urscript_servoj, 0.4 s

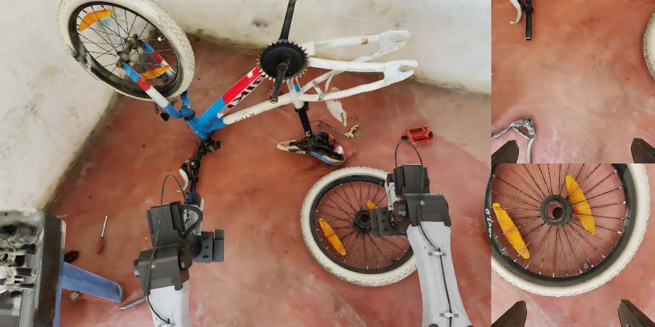R joints 1 99 100 -77 -1 -3, 365 -198 221, 26 3 -97, 9 -100 0, 75. L joints 13 76 99 -84 6 12, 272 256 324, 50 1 -87, 0 -100 -2, 92. Camera -8 1 1117, 52 18 -84, 10 -98 -15
servoj([0.0231, 1.7208, 1.7464, -1.3373, -0.0191, -0.0600]) # right
rq_move(47) # right
servoj([0.2279, 1.3248, 1.7326, -1.4669, 0.1020, 0.2103]) # left
rq_move(0) # left

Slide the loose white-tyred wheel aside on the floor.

servoj([0.0919, 1.9711, 1.9396, -1.3469, 0.0012, -0.0135]) # right
rq_move(50) # right
